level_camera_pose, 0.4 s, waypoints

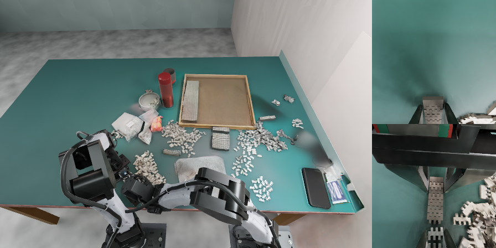R -250 789 294, -58 64 50, 65 -1 76, 15. L -299 795 338, 12 98 -13, 68 1 73, 20. Camera 809, -3 78 62, 100 3 0
R437697323442564550565499576015 L425699334512598487568501573020

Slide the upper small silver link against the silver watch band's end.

R437698324442564551565499576008 L425699334513598487568501573015
